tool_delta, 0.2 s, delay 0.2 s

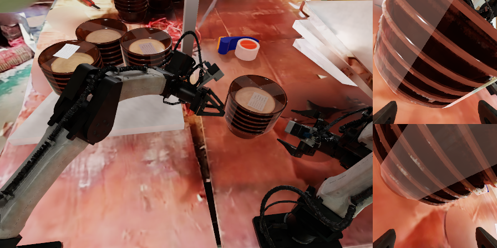R 338 493 401, -56 37 75, 33 -73 60, 91. L 139 489 458, 91 20 -36, -20 -54 -82, 92. Camera 554, 5 78 62, 100 -7 0

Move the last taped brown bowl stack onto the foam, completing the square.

R506521507494503479501 L500500500500500500499
